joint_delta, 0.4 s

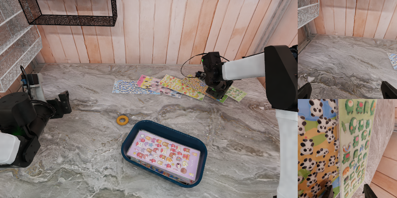R joints 7 130 88 -18 40 -45, 526 -346 30, 47 -58 -66, 45 -49 75, 39. L joints 0 88 17 61 -4 -4, 384 320 126, 98 8 -19, 9 -99 6, 91. Camera -48 25 534, 71 -5 -70, -3 -100 4

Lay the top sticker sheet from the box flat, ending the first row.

R584338487267501593507
